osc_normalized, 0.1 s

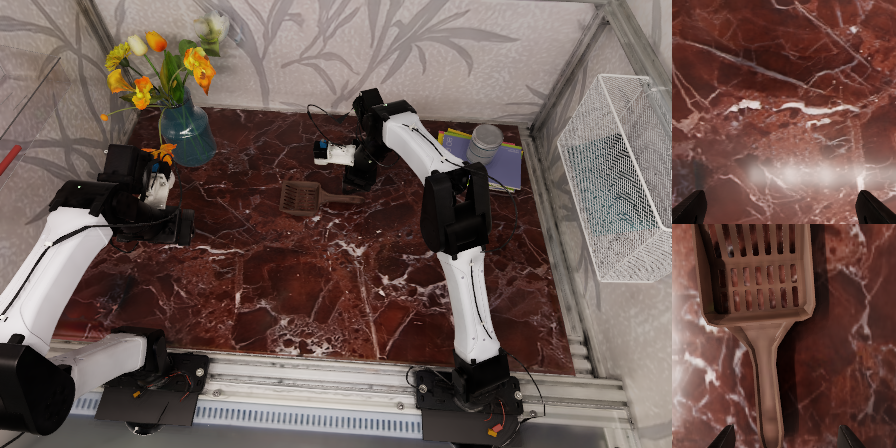R 450 -48 80, 7 37 -93, 100 -5 6, 60. L 233 297 162, 37 -1 -93, 0 -100 1, 90. Camera -162 -43 860, 53 2 -85, 6 -100 2

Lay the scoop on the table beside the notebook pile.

[0.000, 0.014, -0.010, -0.005, -0.001, 0.016, -0.23, 0.000, 0.000, 0.000, 0.000, 0.000, 0.000, -0.89]
